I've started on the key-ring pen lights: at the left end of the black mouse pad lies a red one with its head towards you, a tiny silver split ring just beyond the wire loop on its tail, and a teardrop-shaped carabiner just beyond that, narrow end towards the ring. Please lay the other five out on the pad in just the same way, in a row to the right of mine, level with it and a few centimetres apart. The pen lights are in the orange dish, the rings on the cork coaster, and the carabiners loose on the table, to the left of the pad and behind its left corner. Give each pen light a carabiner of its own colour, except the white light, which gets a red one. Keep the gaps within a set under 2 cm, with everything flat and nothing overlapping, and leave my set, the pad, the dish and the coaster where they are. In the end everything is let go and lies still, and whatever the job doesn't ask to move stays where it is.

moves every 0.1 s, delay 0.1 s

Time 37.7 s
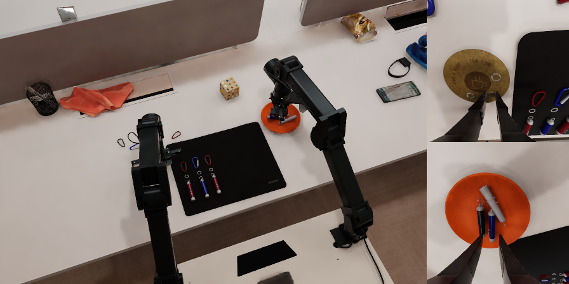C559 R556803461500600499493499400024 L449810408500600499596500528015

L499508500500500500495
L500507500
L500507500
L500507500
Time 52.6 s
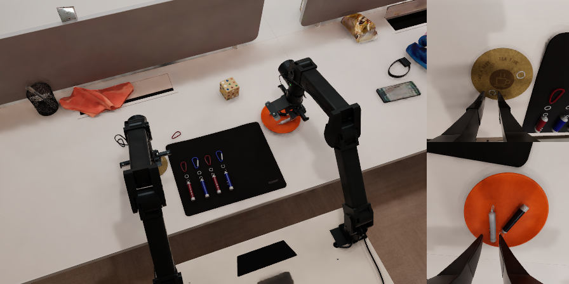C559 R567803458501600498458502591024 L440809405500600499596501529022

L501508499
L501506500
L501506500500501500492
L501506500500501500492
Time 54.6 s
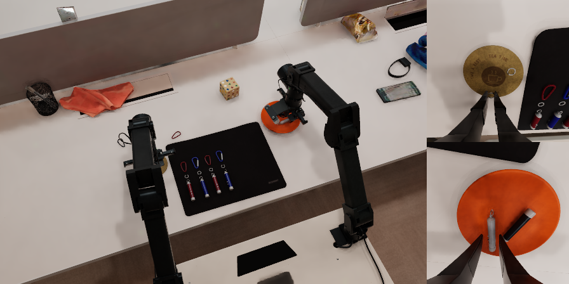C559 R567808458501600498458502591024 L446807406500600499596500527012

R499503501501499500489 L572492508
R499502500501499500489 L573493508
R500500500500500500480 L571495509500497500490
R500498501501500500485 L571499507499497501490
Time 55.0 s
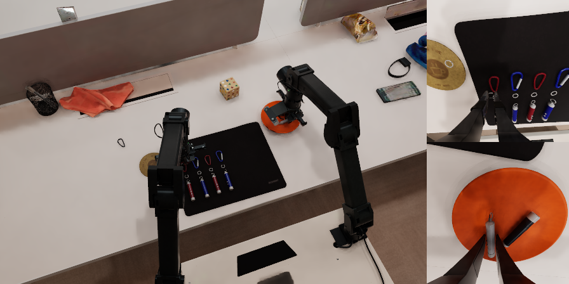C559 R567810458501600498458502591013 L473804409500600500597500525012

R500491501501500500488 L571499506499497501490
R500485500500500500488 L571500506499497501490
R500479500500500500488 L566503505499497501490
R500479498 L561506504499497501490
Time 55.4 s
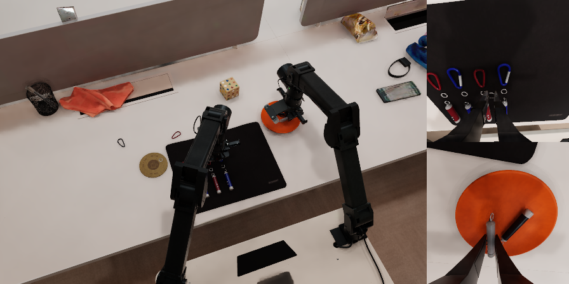C559 R567806459501600499458501591012 L501805413500600500597500526012

R496486491 L539507501499498501490
R491491486 L520507499
R490493487 L504503499
R492493491 L499502500
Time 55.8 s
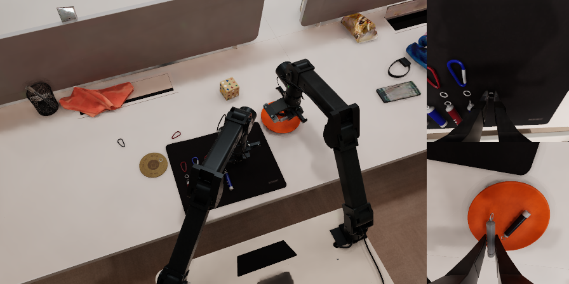C559 R565802456502600497457503590012 L516809414500600499596500527012

R498496496
R499496499 L499497500
R499496501 L499496500
R500496501 L499496500
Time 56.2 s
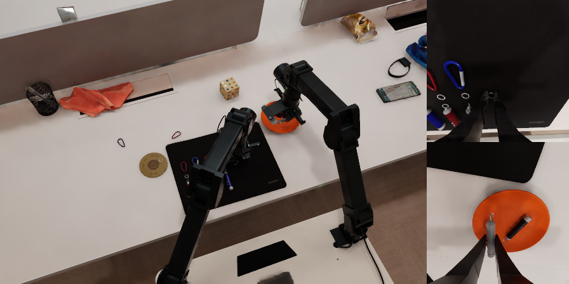C559 R563802454502600497457503590012 L516810414500600499596501527012

R500496501 L499496500
R499496501 L499496500
R500497501 L499496500
L499496500
L500497500
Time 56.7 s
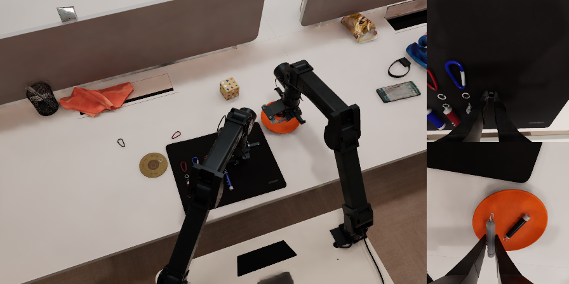C559 R563801454501600498458502590012 L516810414499600499596501528012

hold
hold
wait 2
L500500500500500500514
L500501500500500500511
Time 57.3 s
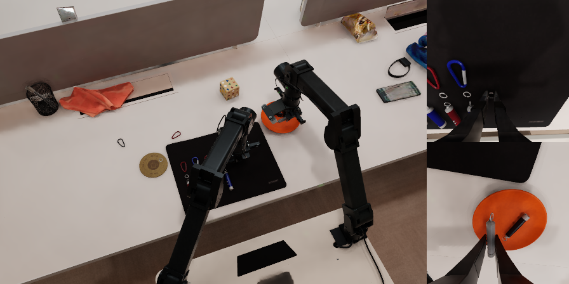C559 R563801454501600498458502591012 L516809414499600499596501528013

L500494500500500500508
L500488500
R500499500 L487486507502509498500
R499499499 L475490512504517496500
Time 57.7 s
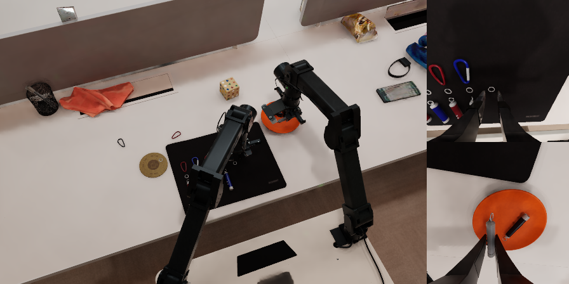C559 R563801454501600498458502591012 L516805414500600501596500526022

R491498489500511500490 L456493524508527493500
R483498478500522500490 L446494534513534490500
R470499462501534500490 L442499538516538491506
R463500454501542500490 L444501538517540492506
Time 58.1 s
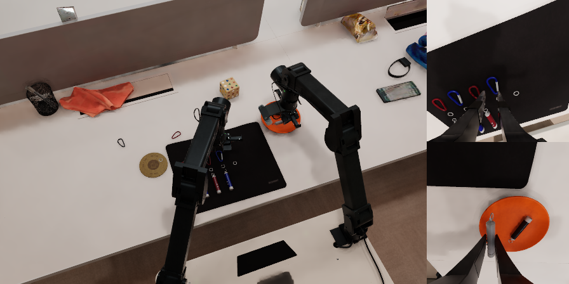C559 R559800448502600498474502596012 L498803423509599509599491496023

R459500450501547500490 L447501537519541493507
R459501450501549501490 L447503537520541494500
R460502449501550501490 L448509535520539495500
R460502450501550501490 L450512532520537497500
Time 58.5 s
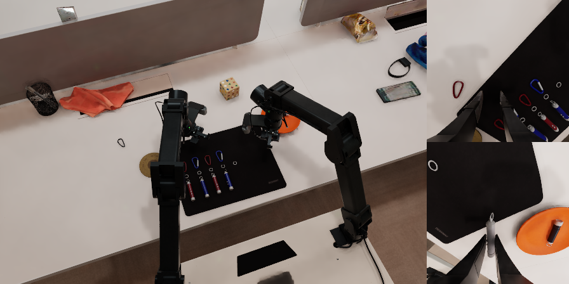C559 R544800429502600499527501596012 L475803437525594523586490450030

R460507449501550501490 L468510522516528497500
R461511449501551500490 L485508512511520498500
R463515452501549500490 L501504505506512497500
R465517456501548501490 L505503503503506497500
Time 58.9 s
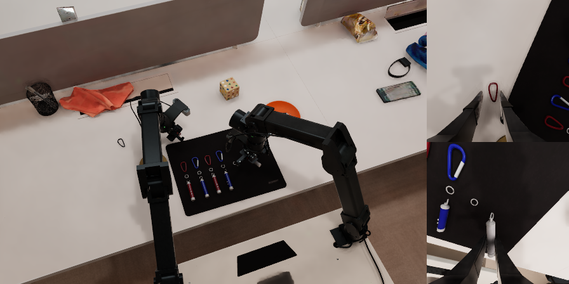C559 R528801409501600500576500565012 L462805445534589530568499426030

R478520472501535500490 L504503502501503498500
R488520486501523499490 L503504502
R496516498501512499490 L502504500
R500513501501505499490 L502505500
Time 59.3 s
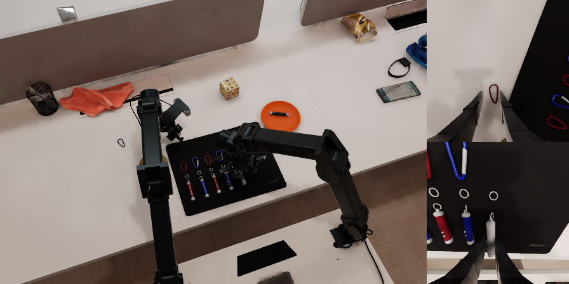C559 R520807399500600501595500531012 L462805445535589530565500424030

R501509501 L502503501
R501506501 L502501501
R500505501
R501505501
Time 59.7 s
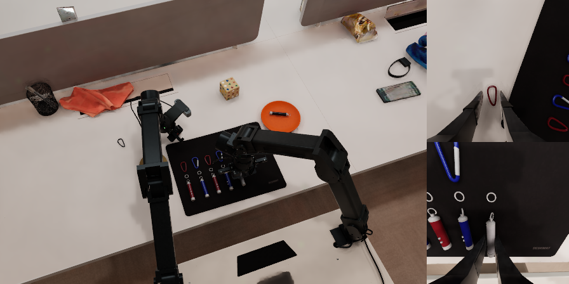C559 R520808399500600501596500529012 L463806445537588530565499424030

R501504501
R501504501
R501504501
R500502500
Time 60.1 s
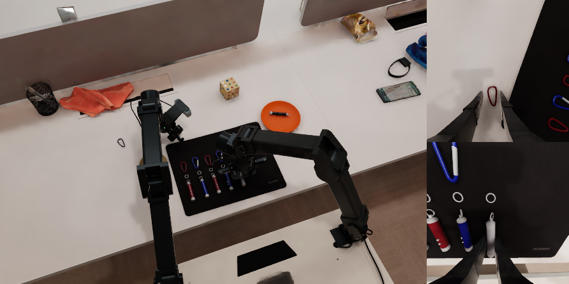C559 R520809399500600501596499529012 L463806445537588530564499424030

hold
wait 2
L499504500501500499500
L499508500501501498500
L499506502
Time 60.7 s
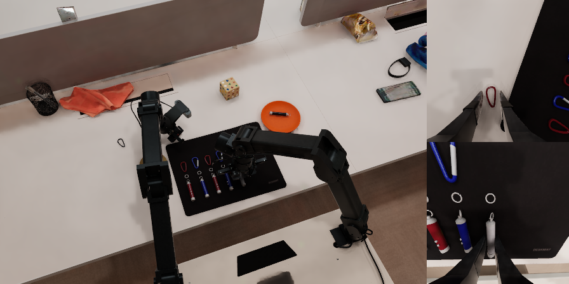C559 R520810399501600501596499529012 L463808445538588529564498423030

L499503503
L500506501
L500508500
L500506500
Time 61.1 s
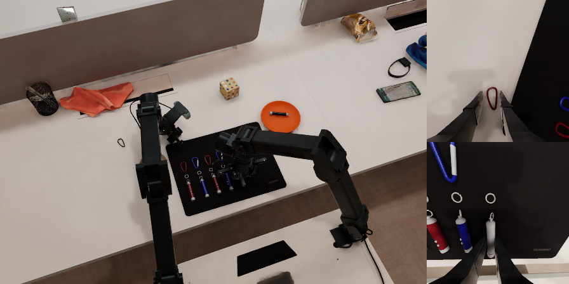C559 R520810399501600501596499529012 L463810445539587530564498423030

L500504501
L500504500500500500491
L499504499500500501491
L500504498499500501485
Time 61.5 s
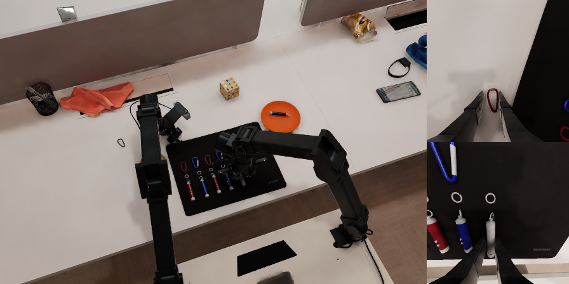C559 R520810399501600501596499529012 L463811446539586532564499423025

L501504496498500500490
L501504496498500500493
L501504496498500500494
L501504496498500500494
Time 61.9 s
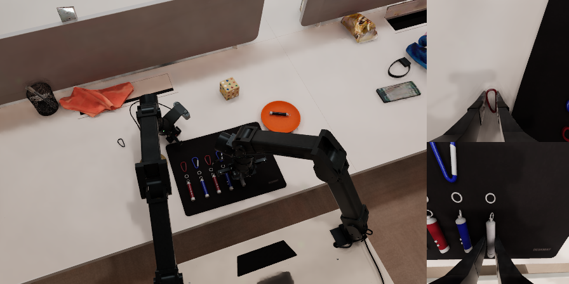C559 R520810399501600501596499529012 L463811446539586533564500423019

L501504496498500500504
L500504497
L500504497
L500503498
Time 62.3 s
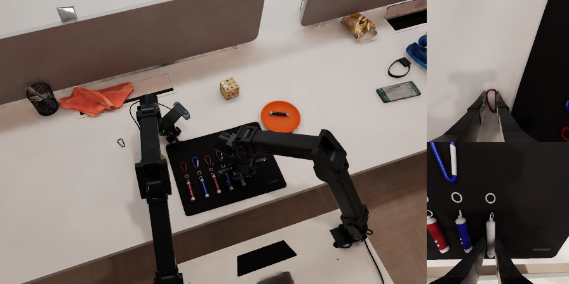C559 R520809399501600501596499529012 L463811446539586532564500423019

L500503499
L500503499
L500503499
L499503500
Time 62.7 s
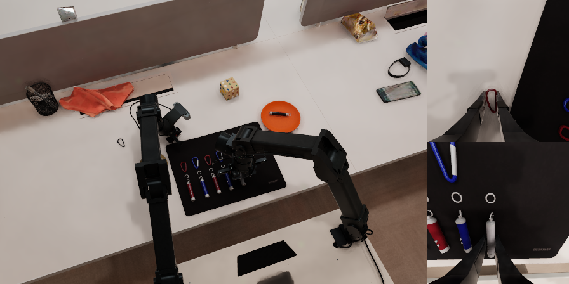C559 R520809399501600501596499529012 L463811446539586532564499423019

L499503500
R500502500500500500514 L500503500
R500503500500500500513 L500503500
R500495500500500500511 L499502500
R500487501 L499502500
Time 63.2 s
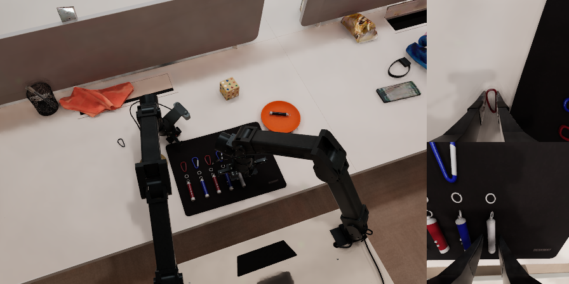C559 R520810399501600501596499529023 L463811446539586532564499423019

R505482508500508500500 L500493500499500501490
R510480515500516500500 L500484500
R520484532500529501500 L506477497499495501490
R528489546500539502500 L513470498501490501490
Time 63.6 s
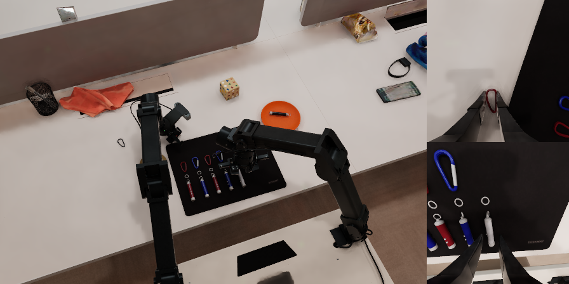C559 R522804403501600501599498516024 L463810444538588527564496423019

R532494554500545502500 L528470498503481502490
R531496554500546502500 L540474497504475502490
R530499552500546502500 L547480496505471502490
R531501551499546502500 L546482497506469502490
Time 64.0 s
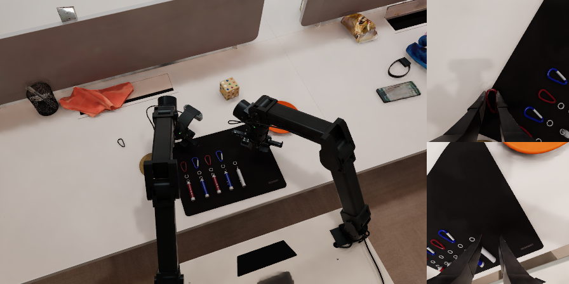C559 R535802424500600502592501461024 L475807437528592529579495439019

R531500552500546503500 L544482497507468501490
R531500552500546503500 L545482496508467500490
R531501551499546503500 L546484495509467499490
R531501551498546503500 L547485495510467499490
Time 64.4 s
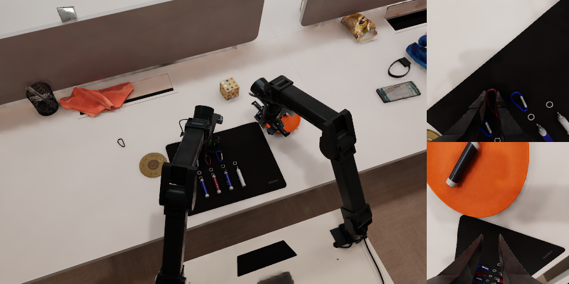C559 R547802444499600504555504417024 L494807429510593537596501472019

R530501548498545503500 L543488496511468498490
R529502545498545502500 L540491496512469498490
R520502529498533502500 L526493501510477497490
R513502515497522501500 L514497505508484497490
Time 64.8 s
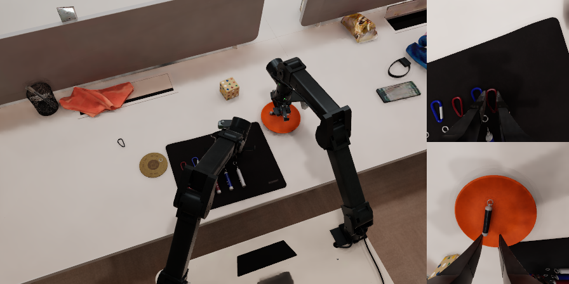C559 R558803464499600505503505400024 L511807423494590544600504505019

R504500504498510501500 L502496510507491497490
R501501498498504501500 L499494511506495498490
R500500498 L501491510506498498490
R499498500 L502490510505499498490
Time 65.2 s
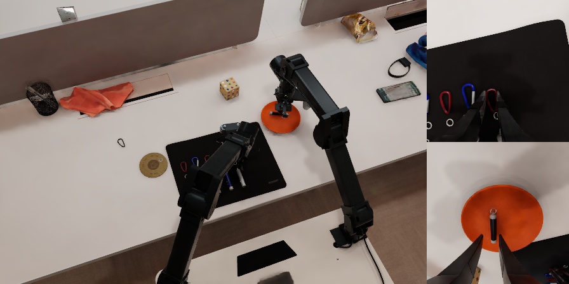C559 R560803466499600503489503401024 L512810423490589545599504515019

R500498500 L502490509505499498490
L502490509504499498490
L502490509504499498490
L502490508504499498490
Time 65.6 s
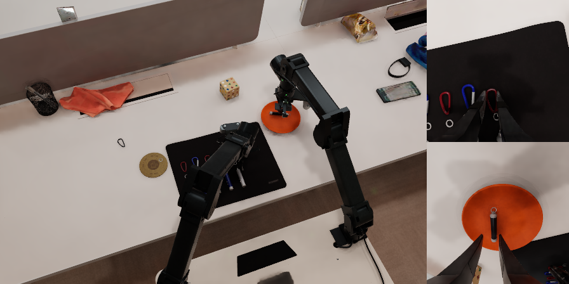C559 R560803466498600503489503401024 L512810423490588545599503516019

L501492507504499498490
L500493506503499499490
L500494504
L499495502
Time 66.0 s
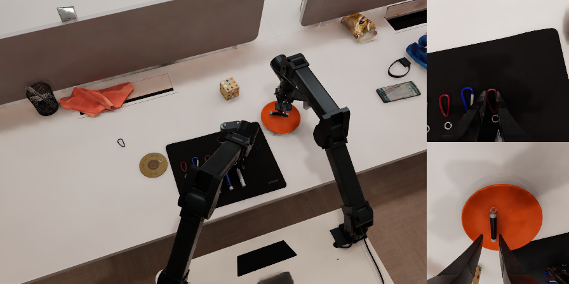C559 R560803466498600503489503401024 L513808425491587548599502516019

L499497500
hold
hold
hold
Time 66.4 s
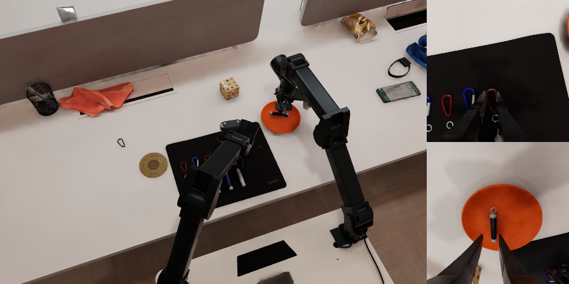C559 R560803466498600503489503401024 L513807425490587548599501517019

hold
L500504500
L500508500
L500508500500500500514
L500506500500501500510
L500499501500501500507
L500491501
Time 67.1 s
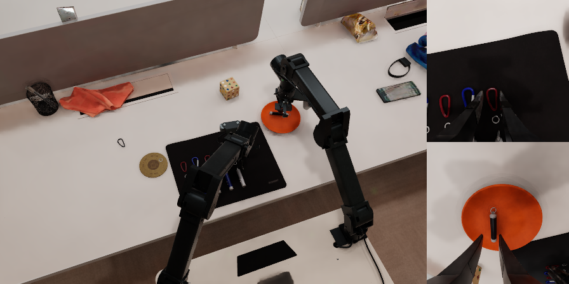C559 R560803466498600503489503401024 L512809425490587548599502517029

L486487499496499499500
L472485496492499497500
L450490493488498496500
L438496490485498495500
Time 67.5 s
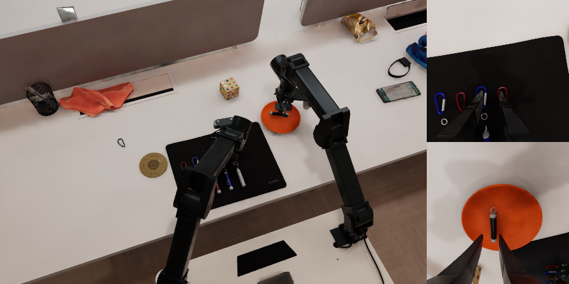C559 R560803466498600503489503401024 L505804424491590543598501519029

L433500488483498495500
L433502487483499495500
L434503487483500495493
L435508486482500495493
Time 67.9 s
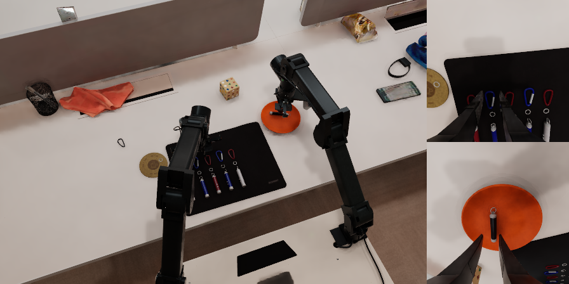C559 R560803466498600503489503401024 L477802422493597525597500526028

L438511485481499495495
L441512485482499495500
L461511488486500495500
L480509490490501496500
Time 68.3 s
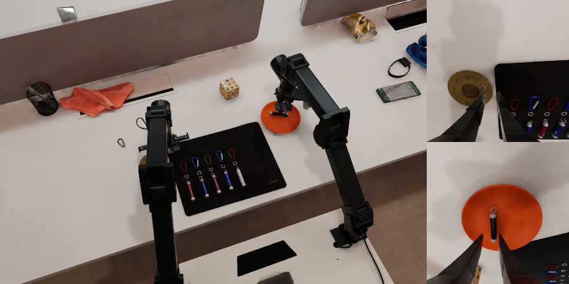C559 R560803466498600503489503401024 L452804419496600506595502530022

L498506494494502497500
L504504497497502497500
L504504498498502497500
L504504498
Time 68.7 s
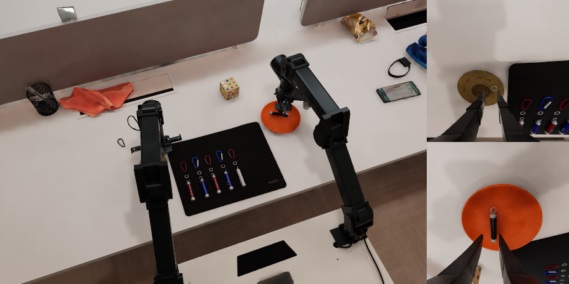C559 R560803466498600503489503401024 L448805417498600500596502530022

L504504498
L503504499
L502503499
L501501499
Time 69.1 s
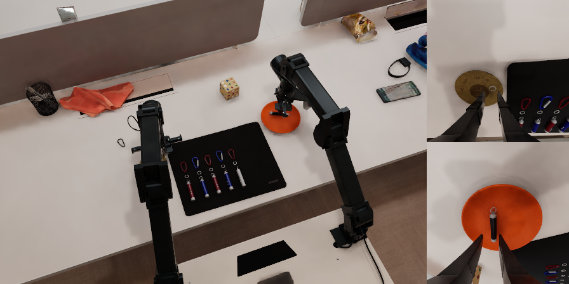C559 R560803466498600503489503401024 L449806417499600499596501529022

hold
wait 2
L500506500
L500512499
L500514500
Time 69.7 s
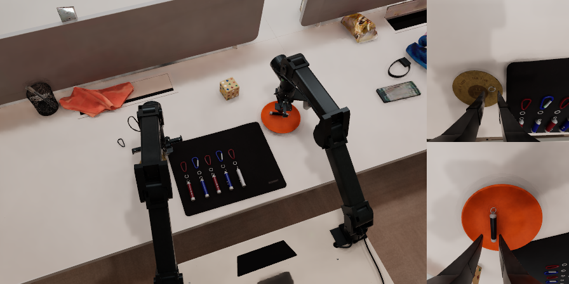C559 R560803466498600503489503401024 L449807417500600498596501528022

L499510502
L499505503
L499505503
L499506503502499501493
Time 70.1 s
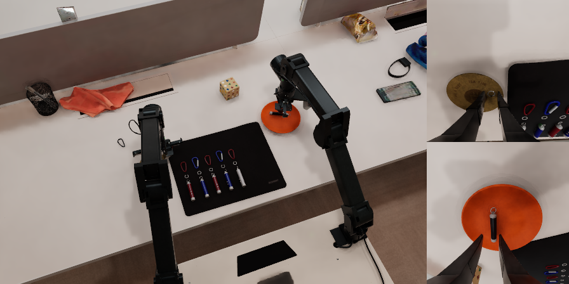C559 R560803466498600503489503401024 L450810416500600497596500528022

L499506503502499501493
L499507503501500501488
L499507502500500500491
L499507501
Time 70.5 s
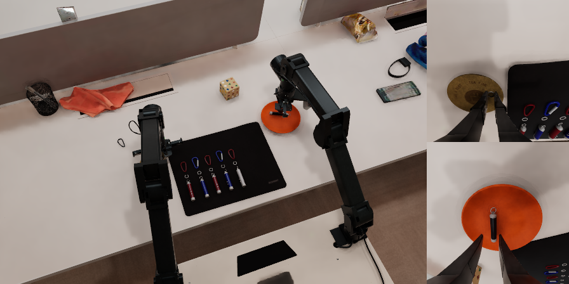C559 R560803466498600503489503401024 L449810417500600499596500528012

L500507501
L500507501
L500507501500499500505
L500506501
L500506501
L500506501
L500506501
R499503499 L500498501500500501490
R499507499 L500490501
R498510500 L508484501
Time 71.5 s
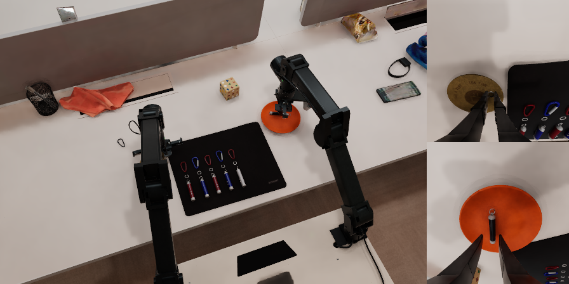C559 R561804465499600502489502401024 L449810417500600499596500528012

R496512502 L518479500501500501490
R496511503 L539485499502500501490
R497509503 L554488500504499501490
R497504502 L563492502505499502490
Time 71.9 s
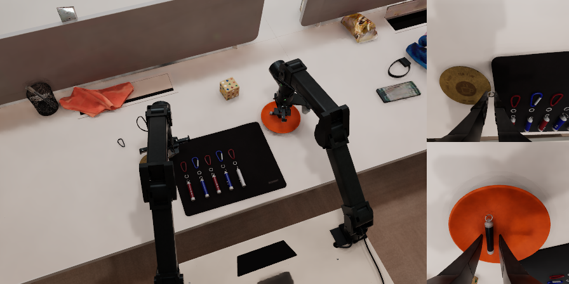C559 R560810465499600502489501401024 L459806416499600500596501527012

R498500502 L563494503506498502490
R498500502501500500489 L561494502506498502490
R498501502500500500489 L560494502506497502490
R498500502500500500480 L561494503506497502490
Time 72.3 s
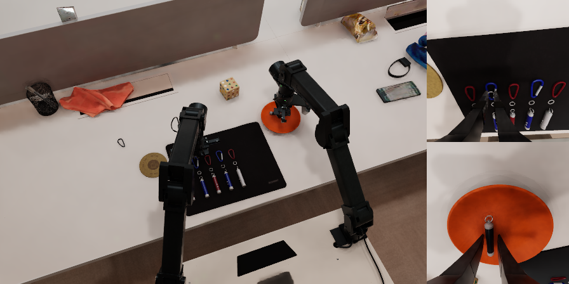C559 R560810465498600503489502401017 L484805416498600505596501526012

R499502499499500499486 L561495503506498502490
R499495499500500499489 L561499502505498502490
R499487499500500500489 L561500501504498503490
R500481499500500500489 L557503500504497503490
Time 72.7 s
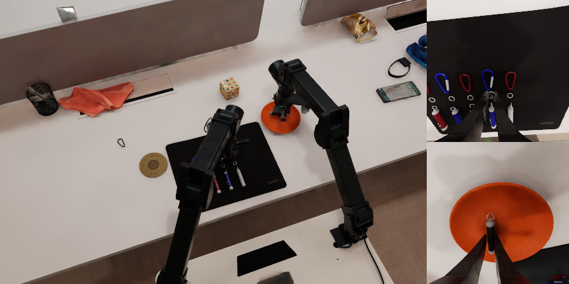C559 R560808465499600503489502401011 L508805417497599511596500526012

R501480499 L552505499504497503490
R499486492 L533507500503497502490
R496491485 L516507500502498502490
R494493486 L502504502
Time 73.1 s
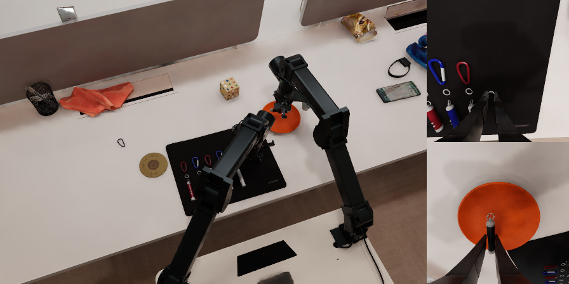C559 R559803463499600501489501401011 L527808416495599515596501527012

R493491493 L498502502
R497494499 L498500502
R500496502 L499497502
R500496503 L499495503
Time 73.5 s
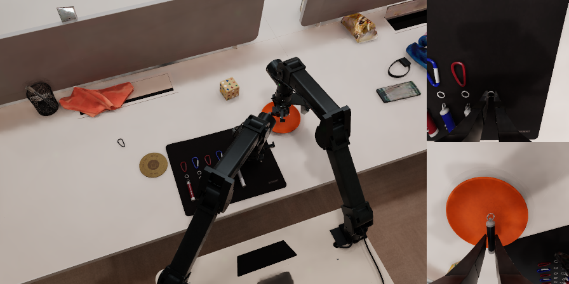C559 R557802460499600501490501401011 L527810416494599514596502528012

R500495502 L499495503
R500495502 L499496502
R500495502 L499497501
R500496502 L500497501
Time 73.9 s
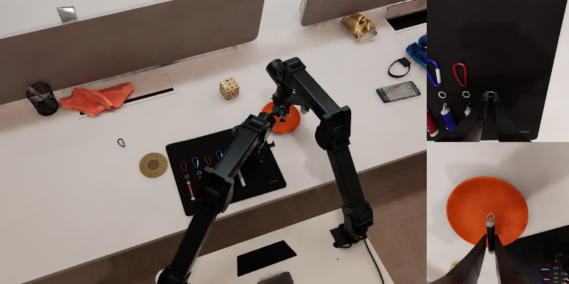C559 R557802460499600501489501401012 L527810417493599515596502528012

R501497502 L500498500
R501498501 L500498500
hold
hold
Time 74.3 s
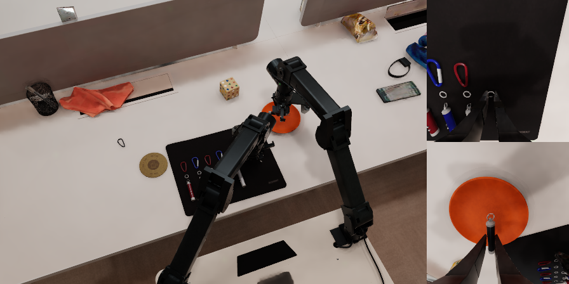C559 R557801460499600502489502401012 L526809417493599516596502528012

hold
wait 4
L500500500500500500514
L500501500500500500511
L500495500500500500508
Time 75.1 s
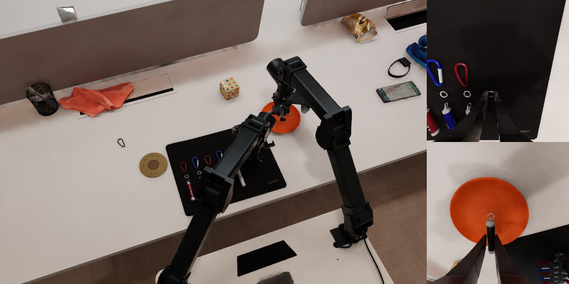C559 R558801460499600503489502401012 L526809417493598516596502528018

L500488500
R497499495500494500490 L485485502500499500500
R495499490500488499490 L470489502500498501500
R486498472500469499490 L448493508501497502500
